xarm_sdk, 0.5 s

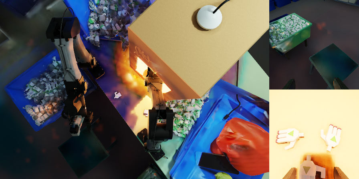R 346 13 27, 68 5 -73, 10 -99 2, 54. L -219 -4 173, -51 -74 -44, -82 57 -1, 54. Camera 79 -42 974, 4 6 -100, 80 -60 0
right.set_servo_cartesian([345.5, 12.5, 27.0, 178.3, -42.9, 6.9])
right.set_gripper_position(499)
left.set_servo_cartesian([-218.5, -4.3, 173.2, -179.0, -64.2, -125.6])
left.set_gripper_position(502)

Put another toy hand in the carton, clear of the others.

right.set_servo_cartesian([278.2, 10.1, 98.5, 180.1, -50.8, 12.1])
right.set_gripper_position(508)
left.set_servo_cartesian([-218.4, -4.3, 173.1, -179.2, -64.3, -125.3])
left.set_gripper_position(509)
